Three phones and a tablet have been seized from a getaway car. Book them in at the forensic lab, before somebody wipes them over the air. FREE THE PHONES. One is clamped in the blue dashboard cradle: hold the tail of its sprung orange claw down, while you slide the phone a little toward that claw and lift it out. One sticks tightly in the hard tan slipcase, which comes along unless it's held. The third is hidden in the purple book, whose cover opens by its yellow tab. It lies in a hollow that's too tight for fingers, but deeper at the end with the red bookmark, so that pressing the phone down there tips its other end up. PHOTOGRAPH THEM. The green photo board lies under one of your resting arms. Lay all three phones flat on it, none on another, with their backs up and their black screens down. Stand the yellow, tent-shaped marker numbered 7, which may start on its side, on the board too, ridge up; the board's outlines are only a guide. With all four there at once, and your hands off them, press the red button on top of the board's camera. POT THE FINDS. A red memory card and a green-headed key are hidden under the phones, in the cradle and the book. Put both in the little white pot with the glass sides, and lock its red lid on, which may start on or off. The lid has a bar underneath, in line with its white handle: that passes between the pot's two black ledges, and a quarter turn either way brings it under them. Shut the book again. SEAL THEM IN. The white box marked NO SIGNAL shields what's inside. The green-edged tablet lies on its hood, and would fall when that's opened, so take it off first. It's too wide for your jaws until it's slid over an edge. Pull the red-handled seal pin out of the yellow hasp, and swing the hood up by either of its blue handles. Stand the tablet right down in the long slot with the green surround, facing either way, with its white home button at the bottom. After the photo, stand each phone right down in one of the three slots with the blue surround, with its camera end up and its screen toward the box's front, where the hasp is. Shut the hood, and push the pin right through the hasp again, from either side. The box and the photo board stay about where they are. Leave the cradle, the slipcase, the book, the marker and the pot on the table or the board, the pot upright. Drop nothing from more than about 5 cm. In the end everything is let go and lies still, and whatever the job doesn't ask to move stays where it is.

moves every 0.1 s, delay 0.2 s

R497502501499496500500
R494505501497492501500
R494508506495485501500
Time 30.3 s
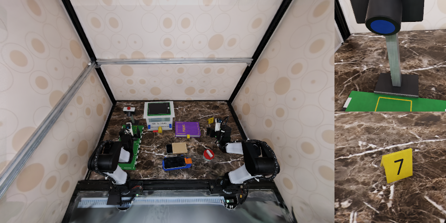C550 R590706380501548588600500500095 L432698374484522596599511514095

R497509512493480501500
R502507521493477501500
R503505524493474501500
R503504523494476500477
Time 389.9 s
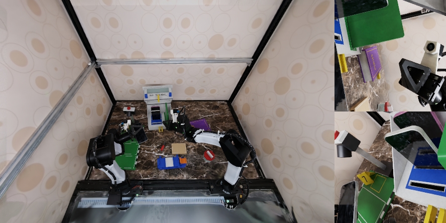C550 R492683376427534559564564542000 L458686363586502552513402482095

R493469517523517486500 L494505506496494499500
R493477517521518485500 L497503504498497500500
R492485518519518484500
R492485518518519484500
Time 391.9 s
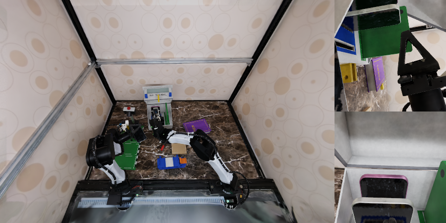C550 R480683396489514598599497511000 L455688366581505559514402489095

R493491499503501504500
R494489499503501504500
R494488499503501504500
R494487499503501504500
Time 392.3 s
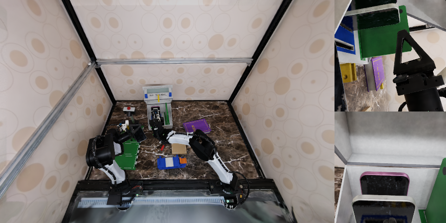C550 R480684396489514598599497511000 L455688366581504559514402489095

R494488499503501504500
R494487499503501504500
R495490499503501503500
R497494499
R499498500
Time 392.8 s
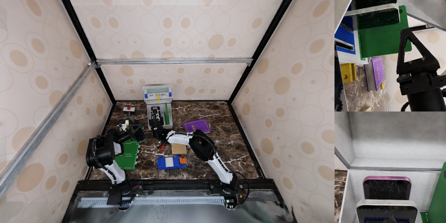C550 R478682396489513599599499511000 L455688366581504559514402489095

hold
hold
hold
hold
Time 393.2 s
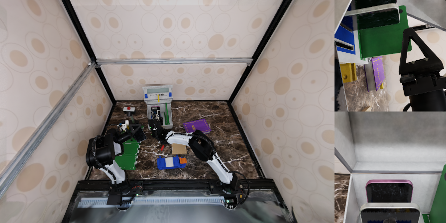C550 R478681395490511599599500510000 L455688366581504559514402489095

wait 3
R498499498499497500500
R496497496498495500500
R493488488496490501500
R492479480495486502500
R493466470495482503500
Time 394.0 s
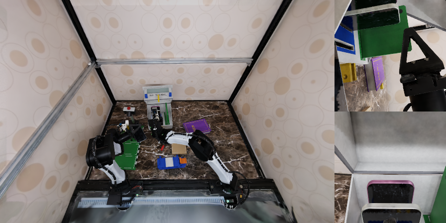C550 R477681395488511599599500512000 L455688366581504559514402489095

R494452463495481506500
R495450459496480508500
R496457457496481508500
R497475455495482506540
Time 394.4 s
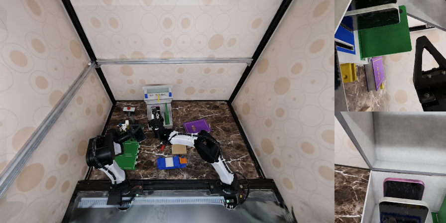C550 R475674388474515595597501526000 L455688366581504559514402489095

R498487454494483505540
R498499454494484504540
R498504455495486504540
R497508458496489504540
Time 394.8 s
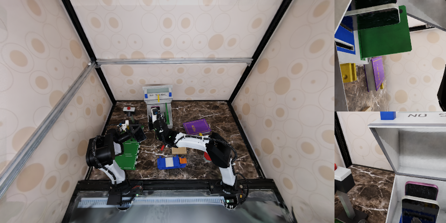C550 R474665376458515590591508541043 L455688366581504559514402489095

R496510461497491505524
R495513464497493505508
R495514466498495505500
R494515469498496505500
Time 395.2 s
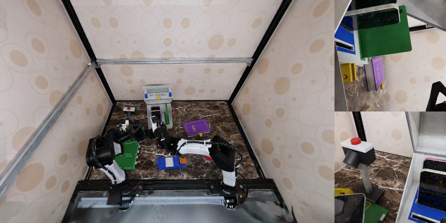C550 R472673363449520584586508550089 L455688366581504559514402489095

R493519471498497505500
R493527475497499503500
R492536476497500501500
R493540478497500499500
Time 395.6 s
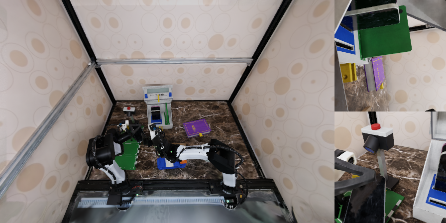C550 R468677353444520580583511555090 L455688366581504559514402489095

R495537481497500499500
R497529486497501500500
R501518492
R501515493498502501500
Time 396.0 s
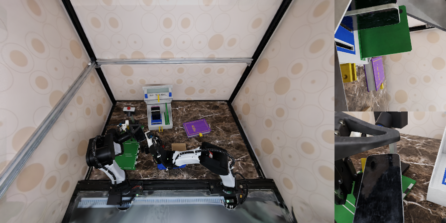C550 R464688346443523579582510556090 L455688366581504559514402489095

R500513493498501500500
R500514493
R499514493
R499511494
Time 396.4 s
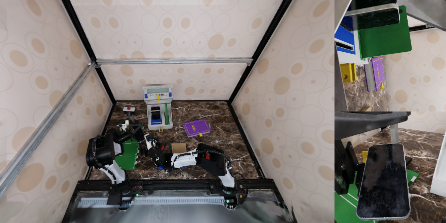C550 R463692344443524579582510556090 L455688366581504559514402489095

R499508495
R499506495498500501500
R498506495
R499504496
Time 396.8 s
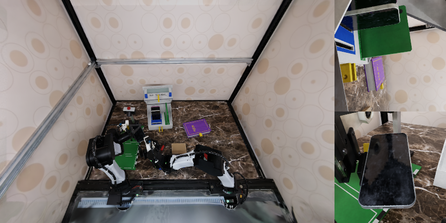C550 R462696342444525579582509556090 L455688366581504559514402489095

R499504497
R500502498
hold
hold
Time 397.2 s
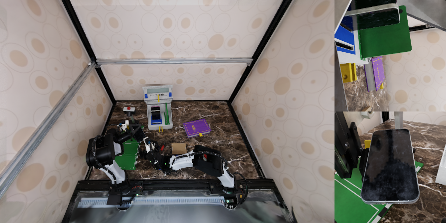C550 R461698342443526578582509556090 L455688366581504559514402489095

hold
R500502501500500499500
R499503503501501497500
R495506511502501494500
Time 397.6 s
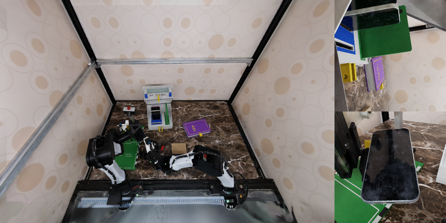C550 R461698342443526578582510556090 L455688366581504559514402489095

R492509517504502492500
R490512522504502490500
R490515525504502489500
R493513527503502491500
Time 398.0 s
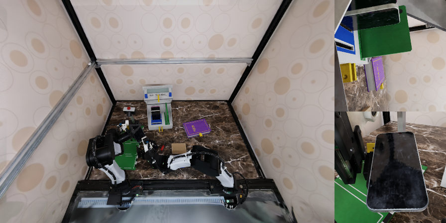C550 R458698343444525579582509556090 L455688366581504559514402489095

R495511526502502493500
R497509520501501494500
R497508516500500495500
R499507511500500496500
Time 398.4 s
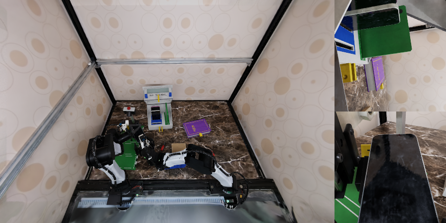C550 R454700350446525581584504554090 L455688366581504559514402489095

R501506509500499496500
R502506507500499496500
R503506506500499496500
R503506506500499496500
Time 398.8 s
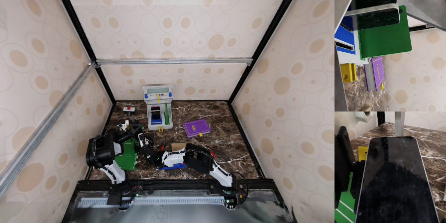C550 R452701352447524581584504553090 L455688366581504559514402489095

R502505505500499496500
R502505505500499496491
R502505505500499496491
R501504503499499497482
R500503500499499498482
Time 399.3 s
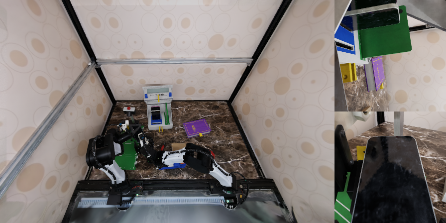C550 R453701353447525581584502554084 L455688366581504559514402489095

R499501499500500500482
R500500499500500500482
R500500499500500500491
R500501499500500500491
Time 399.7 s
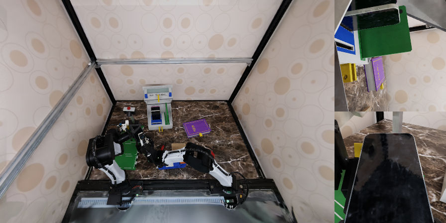C550 R453702353448526581584501554071 L455688366581504559514402489095

R500501499500500500491
hold
R500499498
R500498498
R502494499500499499490
R504490501
R510484505500498500490
R516478508
R524474514
R528471517
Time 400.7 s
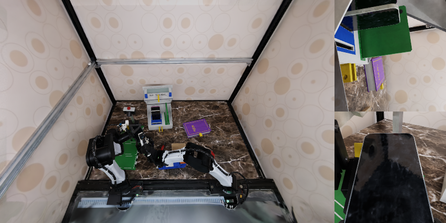C550 R454702354447527580584501555071 L455688366581504559513402489095

R527469519
R520470515502501504490
R516470511502501505490
R513469508502501505490
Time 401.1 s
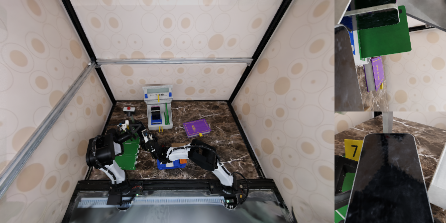C550 R460701358447531579582499557071 L455688366581504559514402489095

R513468508503502505490
R514467509503502506490
R514466510503502507490
R512466508503502507490
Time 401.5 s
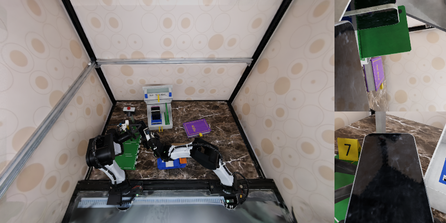C550 R463701360447532578582498557071 L455688366581504559514402488095

R511465508504503507490
R510464507504503508490
R509464506504503508490
R508464506504503508490
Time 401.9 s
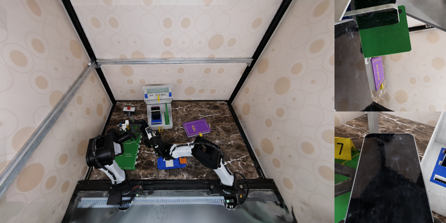C550 R466700361448534578583497556071 L455688366581504559514402488095

R506464505504502508490
R505464504505502509490
R505464504505502509490
R505464504505502509490
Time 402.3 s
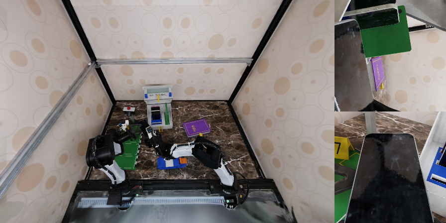C550 R466700362448534579583497556071 L455688366581504559514402488095

R503465504504502509490
R500469504504502508490
R500481503503502506490
R500495502501501503490
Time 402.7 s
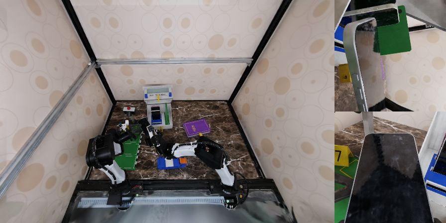C550 R468694362448530580583499555071 L455688366581504559514402488095

R500503501
R500506500
R500506500
R500506500
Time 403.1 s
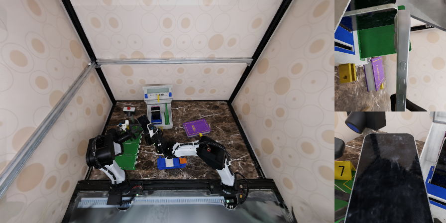C550 R467690363447526581584502554071 L455688366581504559514402488095

R500506500
R500506500
R500506500
R500506500
R500506500
R500503500502499498490 L499505500496499499500
R500500501504498497490 L499509501493498499500
R503497504510497493490 L500510501490497500500
R506495506514496490490 L500509502489496502500
R509493508518495487490 L500502504490494505500
R510491509521494485490 L500498506491493508500
